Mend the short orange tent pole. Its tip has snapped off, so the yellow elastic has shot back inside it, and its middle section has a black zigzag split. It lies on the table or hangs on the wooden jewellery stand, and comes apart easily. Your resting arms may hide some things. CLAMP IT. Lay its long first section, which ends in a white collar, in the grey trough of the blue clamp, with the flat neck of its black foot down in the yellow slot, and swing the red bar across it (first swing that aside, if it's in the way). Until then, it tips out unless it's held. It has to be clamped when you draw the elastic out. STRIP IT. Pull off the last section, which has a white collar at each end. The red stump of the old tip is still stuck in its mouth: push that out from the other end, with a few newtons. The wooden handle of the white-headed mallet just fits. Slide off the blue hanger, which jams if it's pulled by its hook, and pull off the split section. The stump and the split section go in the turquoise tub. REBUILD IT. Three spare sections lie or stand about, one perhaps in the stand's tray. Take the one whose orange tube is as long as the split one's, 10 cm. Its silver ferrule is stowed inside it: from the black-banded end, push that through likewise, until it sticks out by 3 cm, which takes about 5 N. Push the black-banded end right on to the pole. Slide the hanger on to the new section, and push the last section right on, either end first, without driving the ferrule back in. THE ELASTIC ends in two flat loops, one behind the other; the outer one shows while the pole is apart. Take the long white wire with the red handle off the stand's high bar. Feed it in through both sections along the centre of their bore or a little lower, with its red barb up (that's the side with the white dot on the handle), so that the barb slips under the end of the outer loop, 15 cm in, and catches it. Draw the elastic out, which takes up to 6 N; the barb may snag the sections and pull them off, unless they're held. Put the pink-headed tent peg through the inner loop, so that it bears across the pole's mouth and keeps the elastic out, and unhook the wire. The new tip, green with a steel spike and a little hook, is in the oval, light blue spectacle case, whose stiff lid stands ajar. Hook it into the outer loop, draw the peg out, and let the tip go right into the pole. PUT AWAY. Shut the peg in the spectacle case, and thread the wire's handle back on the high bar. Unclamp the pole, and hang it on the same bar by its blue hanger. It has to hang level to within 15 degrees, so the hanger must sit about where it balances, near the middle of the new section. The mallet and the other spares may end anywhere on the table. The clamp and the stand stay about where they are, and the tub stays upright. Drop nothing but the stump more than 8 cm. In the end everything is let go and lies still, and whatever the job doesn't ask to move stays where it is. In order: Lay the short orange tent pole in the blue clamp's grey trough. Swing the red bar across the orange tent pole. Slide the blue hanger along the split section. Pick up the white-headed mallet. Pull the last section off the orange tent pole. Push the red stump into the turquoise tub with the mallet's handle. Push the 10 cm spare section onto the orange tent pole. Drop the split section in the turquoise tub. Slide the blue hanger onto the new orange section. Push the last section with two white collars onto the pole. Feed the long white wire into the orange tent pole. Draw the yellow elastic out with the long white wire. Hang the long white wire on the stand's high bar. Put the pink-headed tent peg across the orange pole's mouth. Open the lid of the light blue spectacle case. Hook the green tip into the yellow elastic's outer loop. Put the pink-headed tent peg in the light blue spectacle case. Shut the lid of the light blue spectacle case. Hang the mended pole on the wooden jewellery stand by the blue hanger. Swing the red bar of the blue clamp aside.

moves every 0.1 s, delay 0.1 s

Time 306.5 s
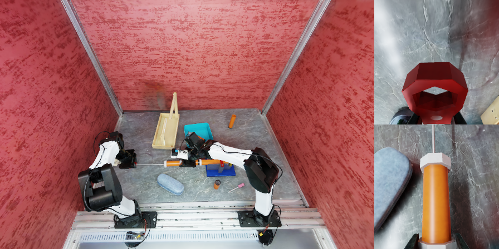C550 R493707345441581498494498600036 L430704343522597504502495600028

L508501498497500499490
L509501498
L510501498
L510501499
L510501499498499499490
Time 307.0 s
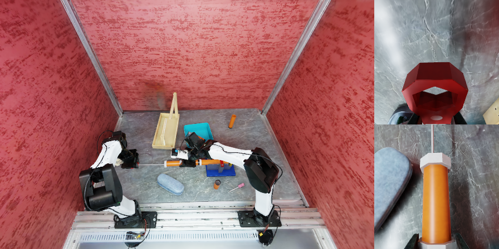C550 R493707345441581498494498600036 L433704343523597502502497600028

L509501499
L509501499
L510501499498499499490
L509501498
L509501499
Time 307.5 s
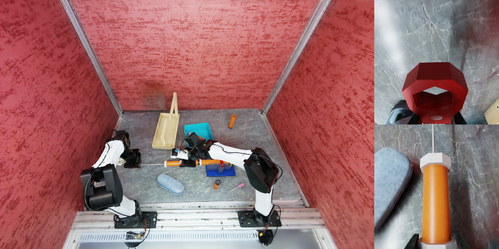C550 R493707345441581498494498600036 L436704343523597501502498600028

L509501499
L509501499498500499490
L510501499
L510501499
L508501499
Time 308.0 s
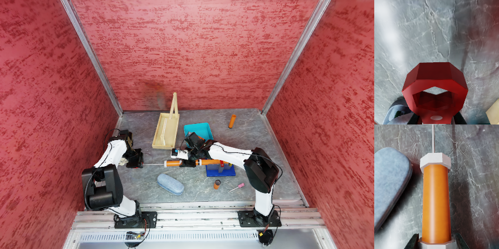C550 R493707345441581498494498600036 L439704344523597500502499600028

L508501500
L509501500
L507501500
L508501500
L508501501
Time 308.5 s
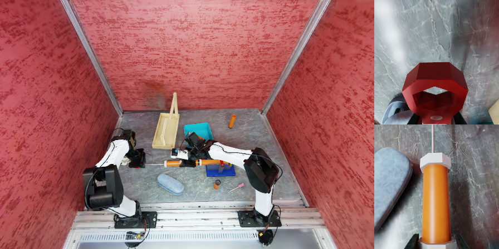C550 R493707345441581498494498600036 L442704344523597499502500600028

L507501501
L507501501
L508501502
L510501502
L510501503
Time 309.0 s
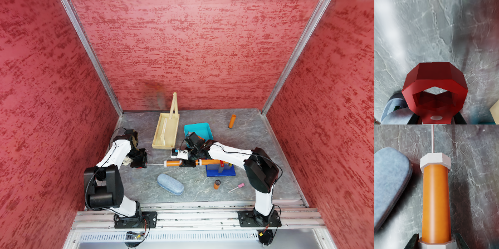C550 R493707345441581498494498600036 L445704343523597498502501600028

L507501503
L507501503
L508501503500499499490
L508501502
L508501502
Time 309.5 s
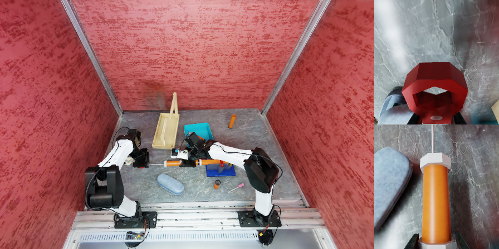C550 R493707345441581498494498600036 L448704344523597498502502600028

L509501503
L508501503
L509501503
L509501504
L510501504
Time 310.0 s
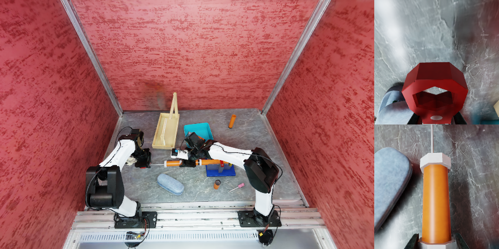C550 R493707345441581498494498600036 L450704343523597497502502600028

L510501504
L510501504
L509501504501499500490
L509501504
L510501504
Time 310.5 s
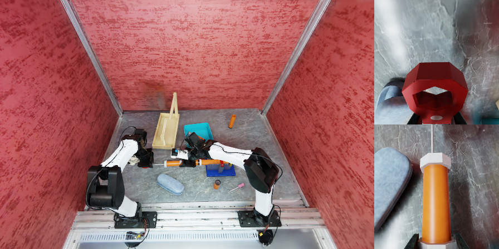C550 R493707345441581498494498600036 L454704344523597497501502600028

L509501504
L509501504
L509501504
L508501504502500500490
L509501504
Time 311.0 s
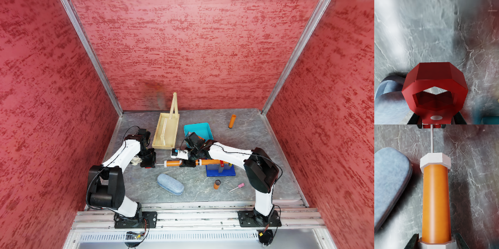C550 R493707345441581498494498600036 L457704344523597498501502600028

L509501504
L507501504
L507501504
L508501504
L507501504
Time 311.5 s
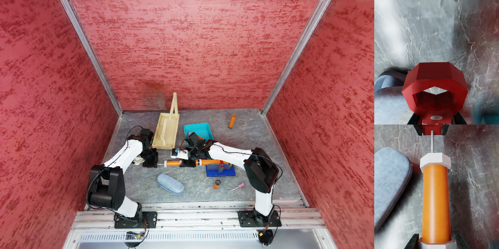C550 R493707345441581498494498600036 L460704344523597498502502600028

L508501505
L508501505502500500490
L507501505
L507501505
L508501505
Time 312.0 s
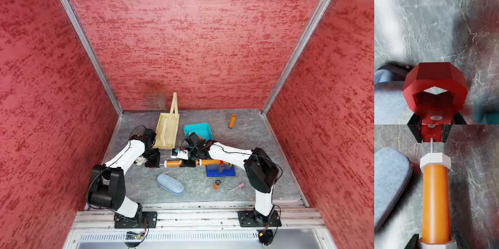C550 R493707345441581498494498600036 L463704344523597498502501600028

L509501505502500499490
L509501505
L509501505
L510501504
L510501504502500499490
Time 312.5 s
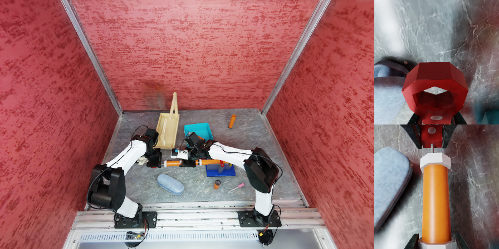C550 R493707345441581498494498600036 L465704344523597499502500600028

L510500505
L508501503
L507501501501500499490
L505501502
L504501501
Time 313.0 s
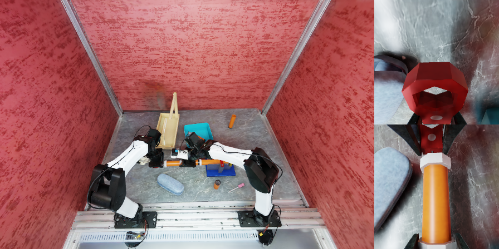C550 R493707345441581498494498600036 L468704344523597500502500600028

L502501502
L503501502
L502501501
L502501502
L502501501
L502501501
hold
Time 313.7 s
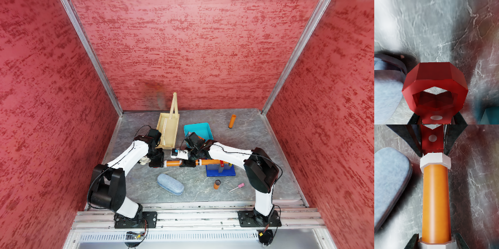C550 R493707345441581498494498600036 L468704344523597501502499600028

hold
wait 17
L498501499499500499490
L498501499
L497501499
L496501498
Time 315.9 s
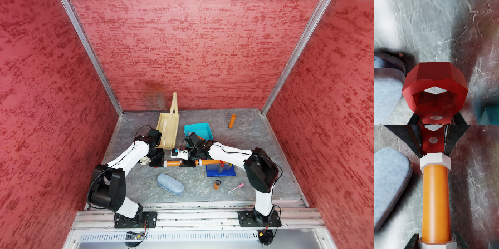C550 R493707345441581498494498600036 L468704344524597501502499600028

L493501498498501499490
L491501498
L492501498
L492501497498501501490
L492501496498501502490
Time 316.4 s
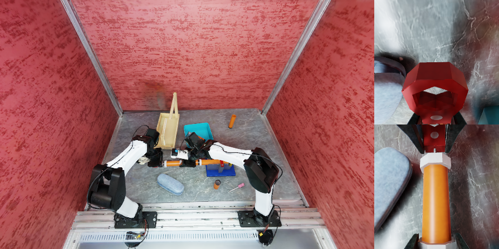C550 R493707345441581498494498600036 L466704345525597501503499600028

L489502496498500503490
L490502497498500503490
L489502497498500503490
L487502496497500504490
L485502496497500504490
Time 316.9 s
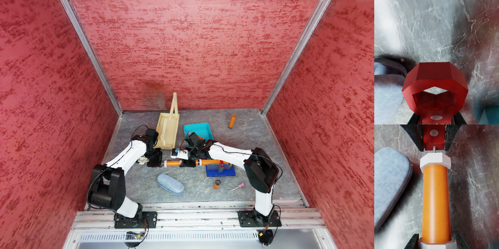C550 R493707345441581498494498600036 L466704345526597500503499600028

L482503496497500504490
L482502496497500504490
L481502495497500505490
L481502495497501505490
L481502495497501505490
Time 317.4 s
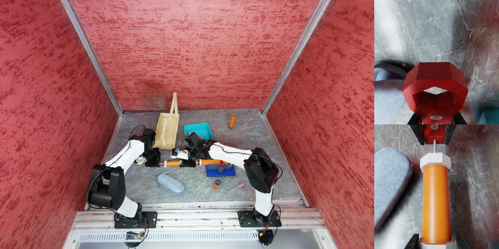C550 R493707345441581498494498600036 L463704345526597499503500600028

L480502495497501505490
L480502495497500505490
L481502495497500505490
L481502495498500505490
L480502495498500505490
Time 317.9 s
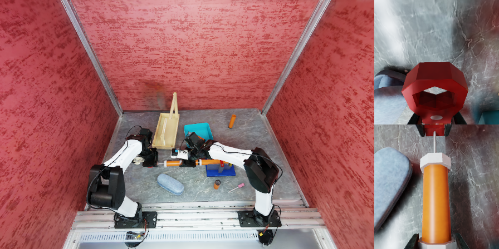C550 R493707345441581498494498600036 L459704345526597499503500600028

L480502495498500505490
L480502494497500505490
L480502494497500505490
L480501494497500505490
L480501495498500505490
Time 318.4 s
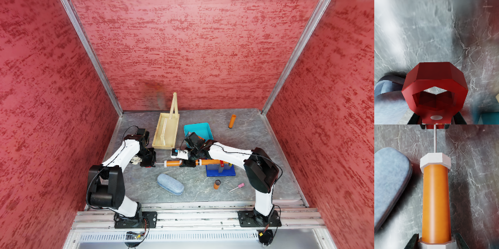C550 R493707345441581498494498600036 L456704345526597499503501600028

L479501495498501505490
L481501495498501505490
L480501495498501505490
L480501495498500505490
L481501496498500504490
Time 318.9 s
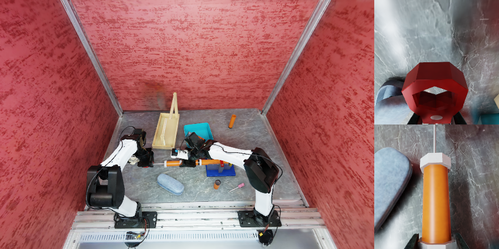C550 R493707345441581498494498600036 L453704345526597499503500600028

L481501496498500505490
L481501496498500505490
L481501496499500505490
L480501496499500505490
L480501496499500505490
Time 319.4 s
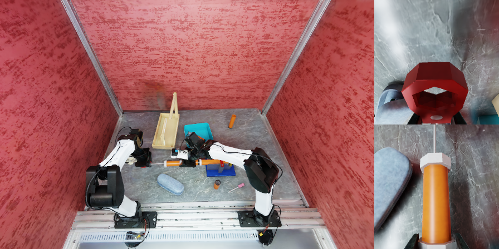C550 R493707345441581498494498600036 L450704345526596499503500600028

L481501496499500505490
L480501496499500505490
L480501496499500505490
L480501496499500505490
L480501496499500505490
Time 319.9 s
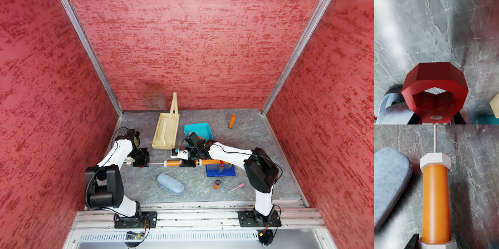C550 R493707345441581498494498600036 L447704345527596500503499600028

L480501496499500505490
L481501496499500505490
L480501496499500505490
L479501496499501506490
L479502496499500506490
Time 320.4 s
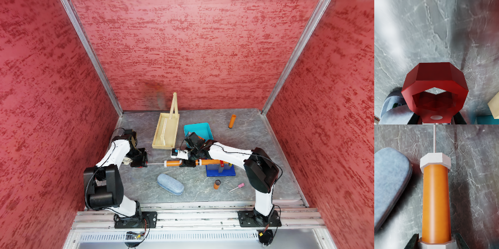C550 R493707345441581498494498600036 L444704344528596501503498600028

L479502496499500506490
L479502496499500506490
L480502496498500506490
L479502496498500506490
L478502497498500506490
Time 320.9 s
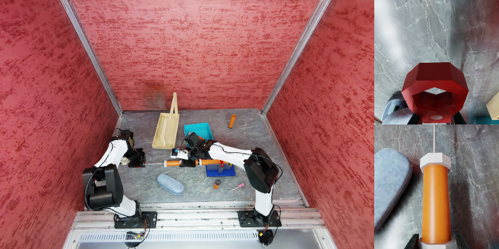C550 R493707345441580498494498600036 L442704344528596501503498600028

L478501497499500506490
L478500498499501506490
L478500499499501506490
L477500499499501507490
L476499499499501507490
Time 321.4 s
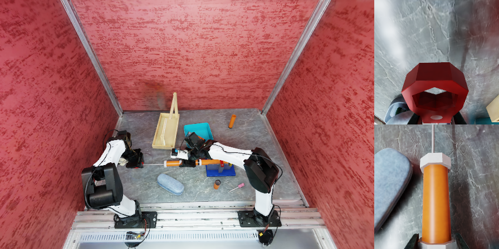C550 R493707345441580498494498600036 L439704343529596500503499600028

L476498500499501508490
L476498500499501508490
L475499500499501508490
L474499500499501508490
L474499500499500508490
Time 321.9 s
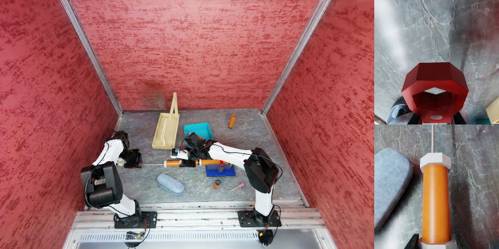C550 R493707345441580498494498600036 L436704343529596500503499600028

L474498501500501508490
L473498501500501509490
L473498501500501509490
L473498501499501509490
L472499500499501509490
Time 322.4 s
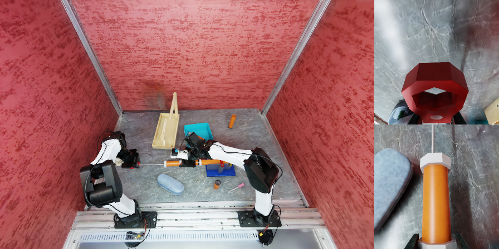C550 R493707345441580498494498600036 L433704343529596500503499600028

L472499500499501509490
L472499500499501509490
L471498501499501509490
L471498501499501509490
L471499500499501509490
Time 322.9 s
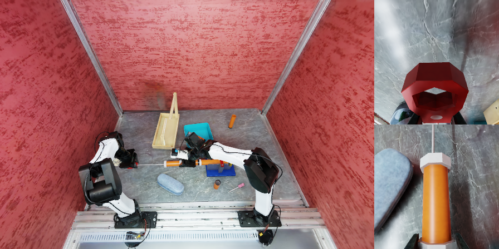C550 R492707345440580498494498600036 L430705343530595499503500600028

L471499500500501509490
L471498500500501510490
L470498501500501510490
L470498502500501510490
L470499501499501509490
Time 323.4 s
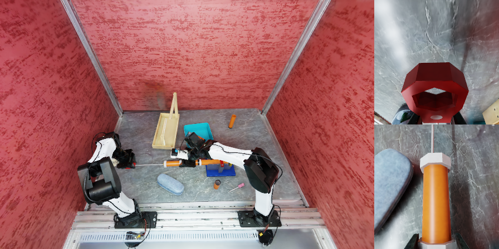C550 R492707345440580498494499600036 L427705343531595499503500600028

L469500501499500510490
L469499501499501510490
L469499501500501510490
L468499501500501510490
L468499501500500510490
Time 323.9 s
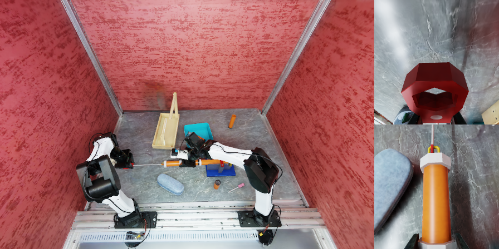C550 R492707345440580498494499600036 L424705343532595498503501600028

L468499501500501510490
L468499502500500510490
L467499503500500510490
L469499503500500510490
L471499503500500511490
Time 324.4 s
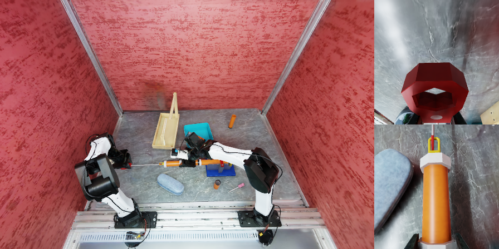C550 R492707345440580498494499600036 L421705343532595498503502600028

L474499502500500511490
L474499502500500511490
L474499502500500511490
L474499503501500511490
L476500502500500511490
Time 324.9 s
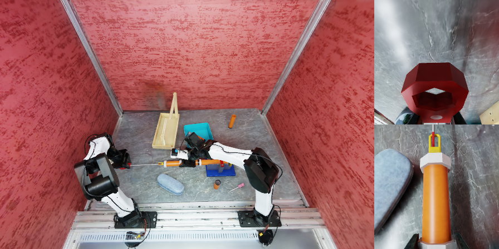C550 R492707345440580498494499600036 L420705343532595498503501600028

L479501501500500510490
L479500501500500510490
L479500501500500510490
L479500501500500510490
L479500501500500510490
L479500501500500510490
R500501500500500500520 L479500501500500510490
R500501500500500500520 L479500501500500510490
R500501500500500500518 L479500501500500510490
R494497499500498503500 L481501501500500509490
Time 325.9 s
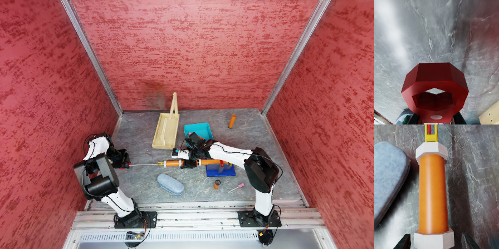C550 R495708346444583499497499600054 L419705343531595498502501600028

R490495497500497504500 L483501501500500509490
R490495497500497505500 L483501501500500509490
R497481498500498505500 L483501501500500509490
R504467499500498504500 L483501501500500509490
R513459498499501503483 L483501501500500509490
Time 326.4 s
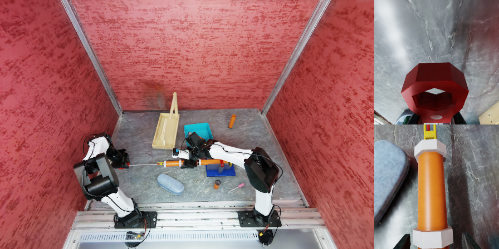C550 R495708345443582497496501600054 L419705343531595498502501600028

R519451498499504502483 L483501501500500509490
R525457495496509501490 L483501501500500509490
R528469491491514498500 L483501501500500509490
R532482488487518496500 L483501501500500509490
R535491486485521495500 L483501501500500509490
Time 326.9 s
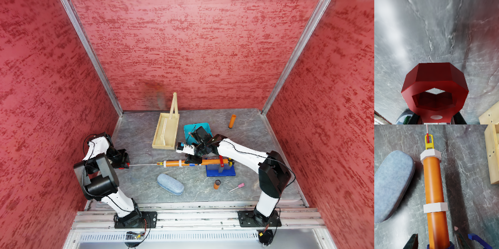C550 R503694345442582500506505600038 L419705343531595498502501600028

R539496485484524494500 L483501501500500509490
R539496485485525493500 L483501501500500509490
R538495486486526494500 L483501502500500509490
R537496486486526494500 L483501501500500509490
R538497485486526494500 L483501501500500509490
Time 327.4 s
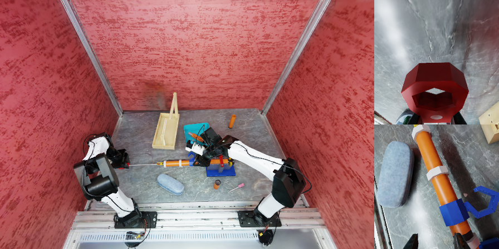C550 R516692339448585500534521592038 L419705343531595498502501600028

R537498484487526493500 L483501501500500509490
R537499483487526493500 L483501502500500509490
R537500482487526494500 L483501501500500509490
R538501482487527494500 L483501502500500508490
R538502481487527494500 L483501501500500508490
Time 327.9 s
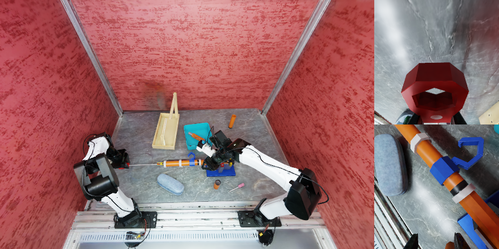C550 R528691332453588502561531573038 L419705343531595498502501600028

R536503481488527493500 L483501502500500509490
R536504482488527493500 L484501501500500508490
R535506483488528493500 L484501501500500508490
R535508484489528493500 L484501501500500509490
R534509486489528494500 L484501501500500508490
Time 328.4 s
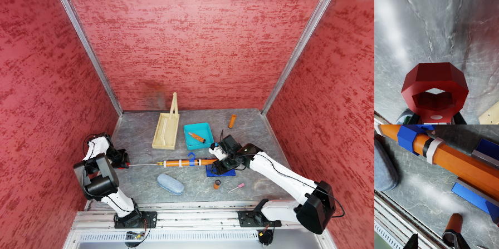C550 R539691326459591503582535546038 L419705343531595498502501600028

R533510488490528494500 L484501501500500508490
R532510491490528494500 L484501501500500508490
R530511491490527493500 L484501501500500508490
R529511493490527493500 L484501501500500508490
R529512494490527493500 L484501501500500508490
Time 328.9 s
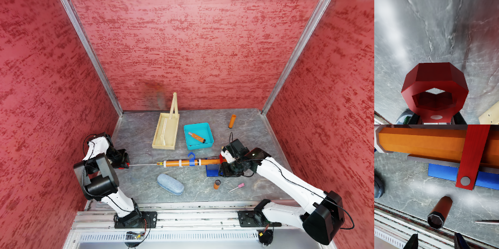C550 R548694323466594503593534513038 L419705343530595498502501600028

R528512496491528494500 L484501501500500509490
R527512497491528494500 L484501501500500508490
R526511497491527494500 L484501501500500508490
R526511497491527493500 L484501501500500508490
R526511496492527493500 L484501501500500508490
